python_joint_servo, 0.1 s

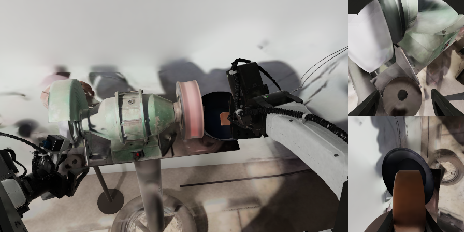R joints 7 79 56 -35 14 103, 350 -220 151, 55 -18 -82, -81 13 -57, 34. L joints 23 98 39 2 54 49, 353 223 65, 61 -62 -50, -69 -72 4, 76. Camera -74 43 765, 60 -12 -79, -20 -98 0
right.servo_j([0.119, 1.381, 0.985, -0.605, 0.246, 1.799])
right.gripper.move(0.034)
left.servo_j([0.406, 1.710, 0.673, 0.030, 0.937, 0.857])
left.gripper.move(0.076)

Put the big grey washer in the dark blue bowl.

right.servo_j([0.094, 1.501, 1.118, -0.529, 0.144, 1.766])
right.gripper.move(0.000)
left.servo_j([0.406, 1.707, 0.675, 0.045, 0.918, 0.862])
left.gripper.move(0.077)
